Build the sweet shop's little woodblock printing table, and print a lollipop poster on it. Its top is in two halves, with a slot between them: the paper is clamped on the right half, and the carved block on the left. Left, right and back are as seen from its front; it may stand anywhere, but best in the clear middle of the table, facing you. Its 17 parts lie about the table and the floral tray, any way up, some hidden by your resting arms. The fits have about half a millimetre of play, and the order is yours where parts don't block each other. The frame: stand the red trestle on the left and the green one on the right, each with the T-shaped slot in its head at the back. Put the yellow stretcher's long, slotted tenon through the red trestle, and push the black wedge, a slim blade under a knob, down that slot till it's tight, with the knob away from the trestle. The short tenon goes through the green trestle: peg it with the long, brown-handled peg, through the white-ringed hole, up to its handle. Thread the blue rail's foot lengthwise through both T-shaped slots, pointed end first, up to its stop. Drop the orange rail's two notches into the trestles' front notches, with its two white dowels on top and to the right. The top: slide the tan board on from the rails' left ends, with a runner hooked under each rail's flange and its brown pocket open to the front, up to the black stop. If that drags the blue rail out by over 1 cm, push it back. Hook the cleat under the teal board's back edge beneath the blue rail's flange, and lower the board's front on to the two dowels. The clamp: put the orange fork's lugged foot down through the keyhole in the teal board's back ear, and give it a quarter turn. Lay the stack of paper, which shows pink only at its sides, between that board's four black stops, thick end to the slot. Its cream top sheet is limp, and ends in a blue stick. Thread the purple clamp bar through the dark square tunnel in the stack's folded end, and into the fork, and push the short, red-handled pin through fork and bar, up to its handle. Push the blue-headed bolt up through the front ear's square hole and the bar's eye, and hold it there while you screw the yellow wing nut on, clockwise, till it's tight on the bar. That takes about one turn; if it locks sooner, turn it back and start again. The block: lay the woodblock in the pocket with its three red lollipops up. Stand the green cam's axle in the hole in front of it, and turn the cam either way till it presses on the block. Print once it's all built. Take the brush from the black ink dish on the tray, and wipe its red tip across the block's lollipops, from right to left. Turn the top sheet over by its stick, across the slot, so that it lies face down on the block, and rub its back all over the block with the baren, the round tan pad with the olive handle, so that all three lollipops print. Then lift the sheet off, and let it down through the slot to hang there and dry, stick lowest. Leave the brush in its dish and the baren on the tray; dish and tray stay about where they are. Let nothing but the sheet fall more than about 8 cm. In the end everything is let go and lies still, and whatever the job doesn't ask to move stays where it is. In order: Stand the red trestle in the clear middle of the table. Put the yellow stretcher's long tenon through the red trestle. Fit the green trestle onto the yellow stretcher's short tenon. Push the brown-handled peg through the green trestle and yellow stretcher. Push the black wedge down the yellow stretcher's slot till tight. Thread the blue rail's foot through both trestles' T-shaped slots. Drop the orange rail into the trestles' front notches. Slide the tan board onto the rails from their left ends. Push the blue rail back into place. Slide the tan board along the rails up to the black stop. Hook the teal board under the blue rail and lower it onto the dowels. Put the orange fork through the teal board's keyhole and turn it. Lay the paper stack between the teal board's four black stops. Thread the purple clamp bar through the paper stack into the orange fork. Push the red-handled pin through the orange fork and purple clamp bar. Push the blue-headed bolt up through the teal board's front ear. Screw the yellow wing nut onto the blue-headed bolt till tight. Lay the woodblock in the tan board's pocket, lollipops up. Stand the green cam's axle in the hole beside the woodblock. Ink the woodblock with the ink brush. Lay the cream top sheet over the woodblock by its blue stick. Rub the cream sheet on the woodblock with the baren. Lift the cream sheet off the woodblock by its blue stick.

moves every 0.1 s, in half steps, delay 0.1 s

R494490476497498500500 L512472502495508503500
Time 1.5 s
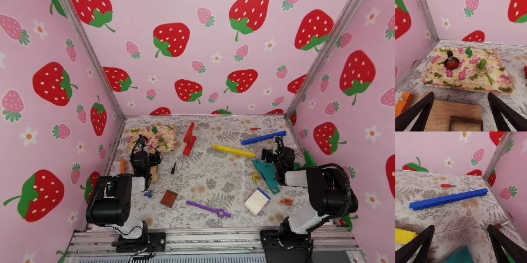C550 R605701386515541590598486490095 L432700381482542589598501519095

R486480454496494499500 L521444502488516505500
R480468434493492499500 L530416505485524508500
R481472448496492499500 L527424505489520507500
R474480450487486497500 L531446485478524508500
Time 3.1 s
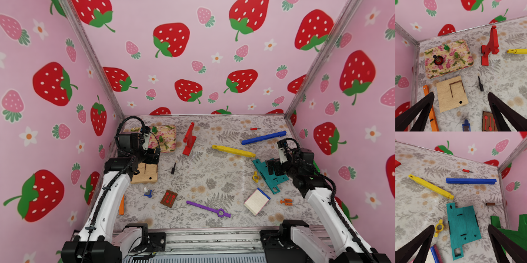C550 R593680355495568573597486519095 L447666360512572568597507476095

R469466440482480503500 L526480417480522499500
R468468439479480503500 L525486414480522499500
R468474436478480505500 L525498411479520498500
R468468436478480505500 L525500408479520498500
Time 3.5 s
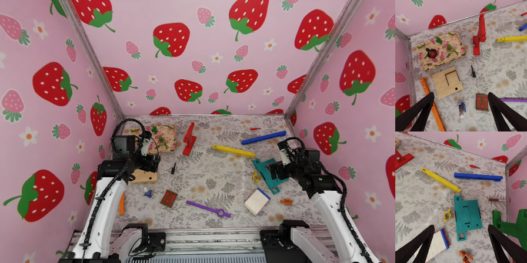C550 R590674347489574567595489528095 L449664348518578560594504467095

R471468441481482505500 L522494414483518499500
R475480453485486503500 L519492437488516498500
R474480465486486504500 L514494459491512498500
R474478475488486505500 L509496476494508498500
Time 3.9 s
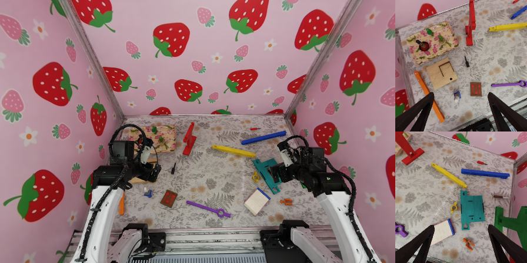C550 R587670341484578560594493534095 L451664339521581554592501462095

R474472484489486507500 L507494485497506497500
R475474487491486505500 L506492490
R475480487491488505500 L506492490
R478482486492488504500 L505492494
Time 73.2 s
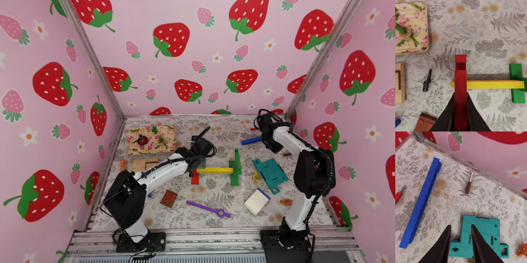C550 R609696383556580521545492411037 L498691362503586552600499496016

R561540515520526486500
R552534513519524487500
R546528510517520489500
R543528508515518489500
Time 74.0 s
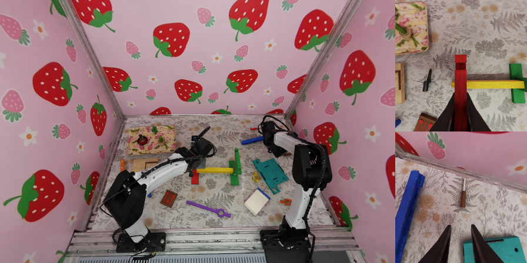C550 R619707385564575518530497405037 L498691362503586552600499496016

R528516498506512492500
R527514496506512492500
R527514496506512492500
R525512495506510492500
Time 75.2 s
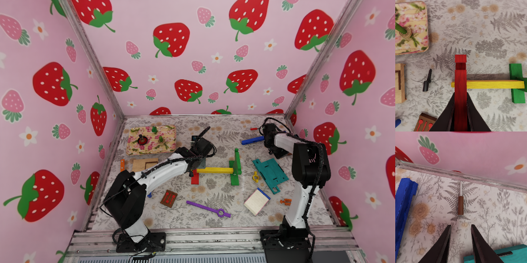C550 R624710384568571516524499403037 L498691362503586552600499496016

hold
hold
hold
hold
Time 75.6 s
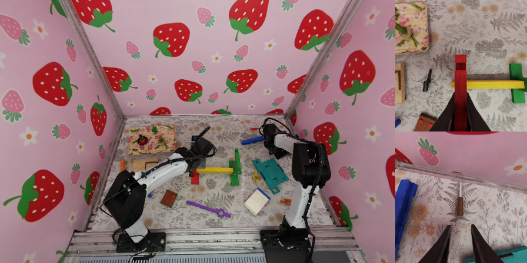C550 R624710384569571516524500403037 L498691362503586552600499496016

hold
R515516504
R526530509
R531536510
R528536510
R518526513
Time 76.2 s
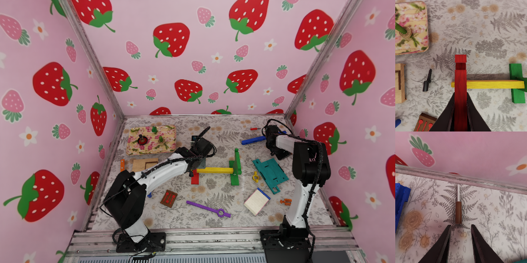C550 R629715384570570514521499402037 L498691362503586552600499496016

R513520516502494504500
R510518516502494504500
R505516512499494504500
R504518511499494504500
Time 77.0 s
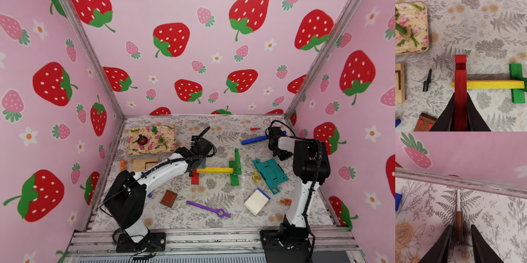C550 R634719386570569515521500402037 L498691362503586552600499496016

R495512506498494506500
R491508508500494506500
R491510508498494506500
R492510506498494506500
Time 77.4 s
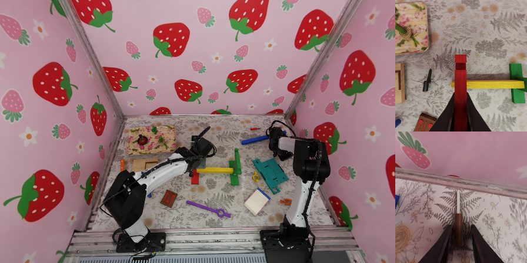C550 R635719386571569515521500402037 L498691362503586552600499496016

R492508506498494506500
R492506506499494504500
R495502506
R496502505
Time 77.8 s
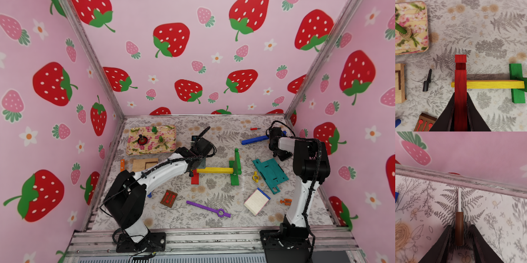C550 R634720387569571516523500403037 L498691362503586552600499496016

hold
hold
hold
hold
R498500499500502500463
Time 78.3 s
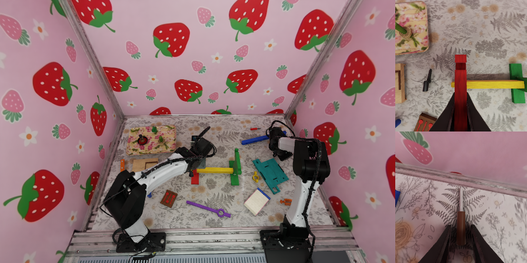C550 R634720387568571517524500403037 L498691362503586552600499496016

R500500497500502500463
R501500498500502500486
R500500497500500500488
R500500497500500500488
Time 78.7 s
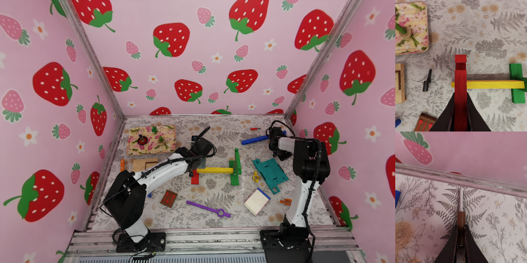C550 R634720387568571517524500403013 L498691362503586552600499496016

R500500497500500500488
R500484497
R500468497
R500454497
R500440500
R502440504
R501442511508500499490
R501450514508500499490
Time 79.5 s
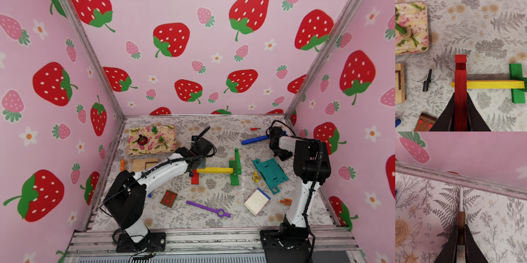C550 R633718386568572514524496403013 L498691362503586552600499496016

R500458513508500499490
R501460514508500499490
R501460514511500499490
R501464514511500499490
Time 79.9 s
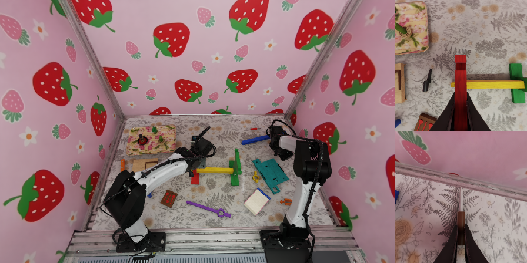C550 R634716386568572514524497403013 L498691362503586552600499496016

R501474511508500499490
R502488507
hold
R500504497
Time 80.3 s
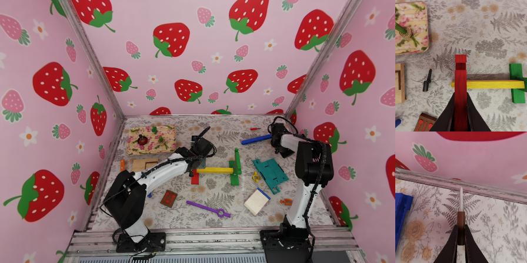C550 R634712387568571517524501403013 L498691362503586552600499496016

R498504499
R498504499
R501504498
R501504498
R498504499
R498504499
R498504499
R501504498
R480466480498496499490
R461428462497492497490
R441398440497488497490
R426384433498484496490
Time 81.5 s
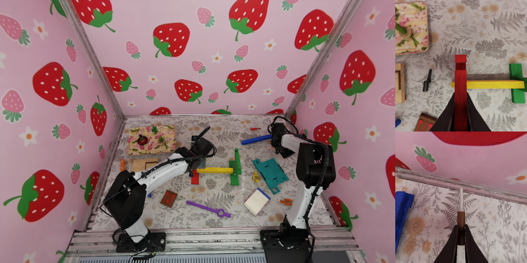C550 R630704384568571520527501404013 L498691362503586552600499496016

R418402418493482496490
R420426406487480494490
R428452405482480493490
R438466412484482491490
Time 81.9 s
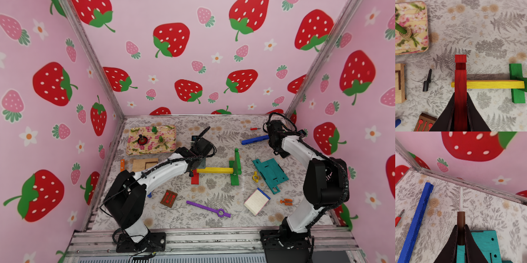C550 R615688374564571529540502408013 L498691362503586552600499496016

R448472419485484493490
R469484440488490493490
R469486440489488491490
R463490435489484491490
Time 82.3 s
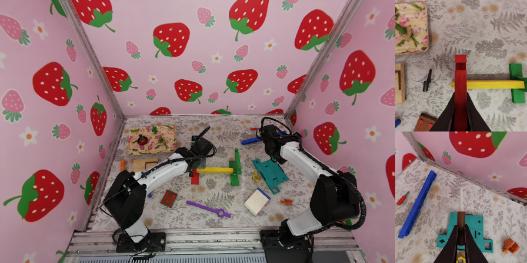C550 R606684365561572533548499412013 L498691362503586552600499496016

R450488426488478490490
R465488442492486491490
R468492442491484489490
R468500436489482488490
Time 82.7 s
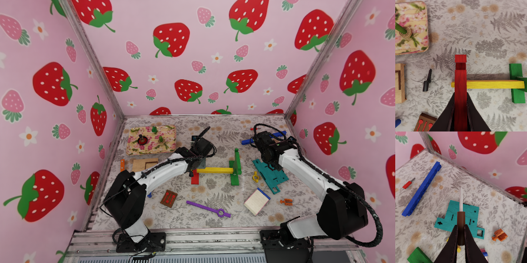C550 R598682357558572538558496419013 L498691362503586552600499496016

R458502426488474487490
R457502424489470485490
R459504424487470484490
R472508437490476484490
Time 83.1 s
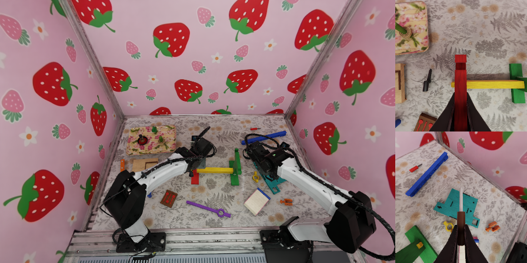C550 R587682346552573545572491432013 L498691362503586552600499496016

R473512438489472483490
R472518434488468480490
R482512450491476482490
R480516452493474481490
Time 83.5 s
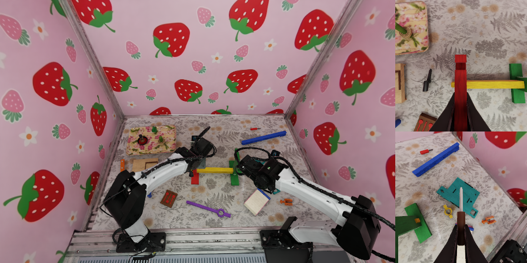C550 R579685337546573550584483448013 L498691362503586552600499496016

R477520452494470479490
R464530446493460474490
R460532451493458474490
R458538460496462471490
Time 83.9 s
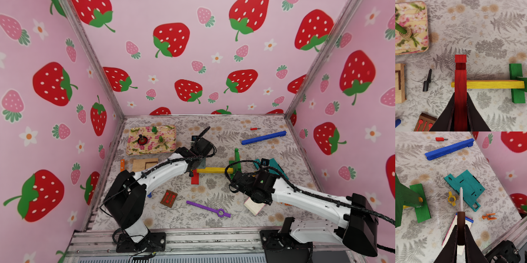C550 R571689329540573556591476467013 L498691362503586552600499496016

R456546465497462469490
R473536480501474474490
R470540493504478480490
R460544501505480481490
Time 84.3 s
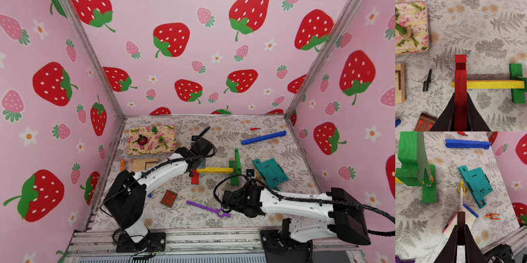C550 R564696324537571560592465484013 L498691362503586552600499496016

R452556498505476478490
R451564506504478480490
R459560515504484483490
R466554521504486485490
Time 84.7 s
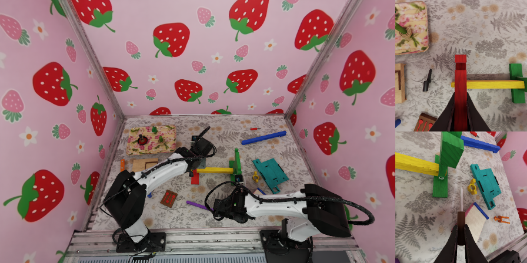C550 R556706324537568563590457493013 L498691362503586552600499496016

R469544521506488487490
R473528519506490490490
R481520523505492491490
R487512525506494492490
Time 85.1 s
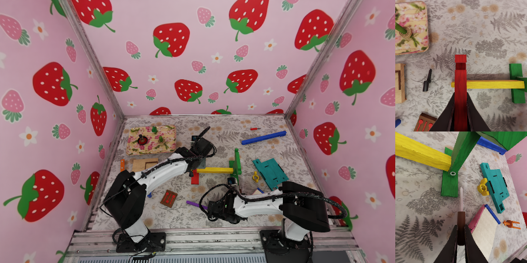C550 R552713326537567564589454497013 L498691362503586552600499496016

R491510526506494492490
R497510526505496491490
R498508524505496491490
R498508524505496491490
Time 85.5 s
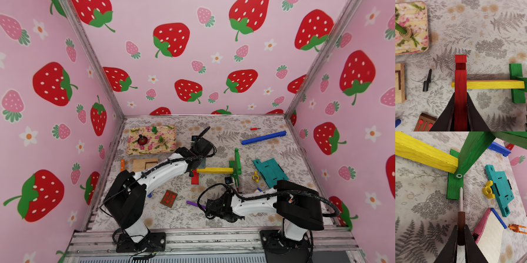C550 R550715328536567565589454498013 L498691362503586552600499496016

R496508523505496491490
R499506520505498491490
R500502516505498491490
R502498513505498491490
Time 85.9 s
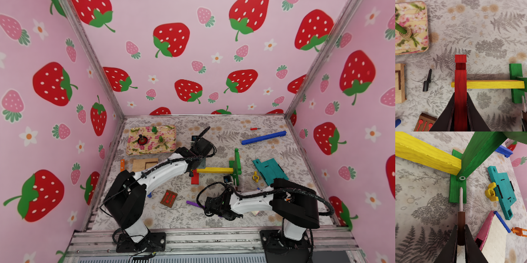C550 R549716330536566565589454498013 L498691362503586552600499496016

R504498511505498491490
R505498509503498490490
R506498508503498490490
R505498507504498493490
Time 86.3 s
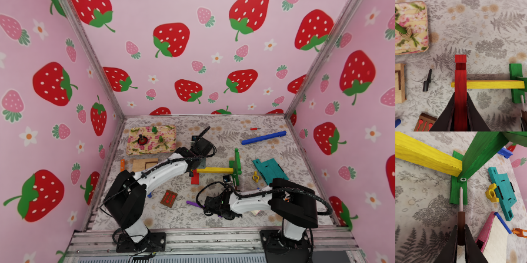C550 R549716331537565566588452498013 L498691362503586552600499496016

R507496504502498494490
R506498502
R506500500
R504500498
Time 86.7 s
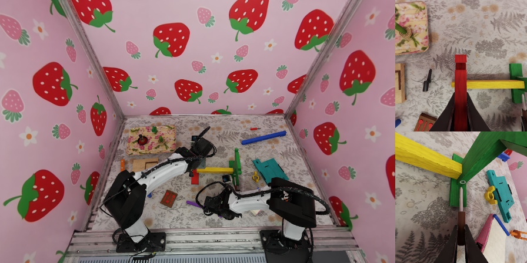C550 R549716332537564567587451498013 L498691362503586552600499496016

R504502498
R504502498
R504502498
R504502498
R504502498
R503502497
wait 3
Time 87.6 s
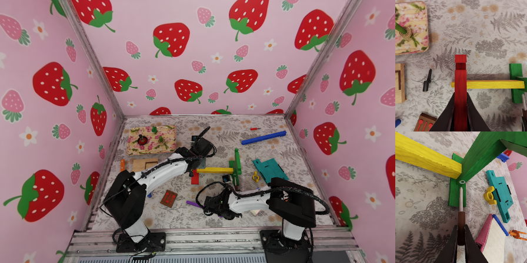C550 R550716332538564567587450498013 L498691362503586552600499496016

hold
R502500504
R504500508503502500490
R502500513
R500500516504500501490
R498498514
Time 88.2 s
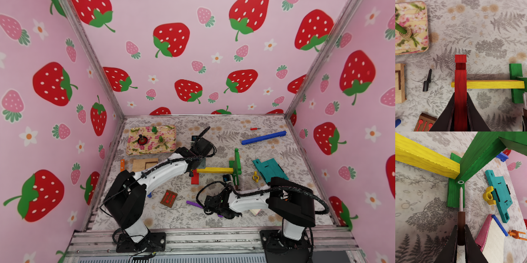C550 R551716332540563567586449497013 L498691362503586552600499496016

R494498510
R494498508
R492498506
R493498505
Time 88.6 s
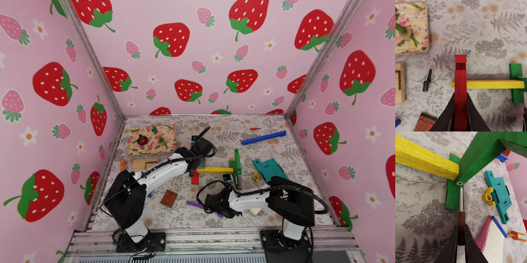C550 R551716333540563567586449497013 L498691362503586552600499496016

R493498505
R495498503
R496498505
R497498503
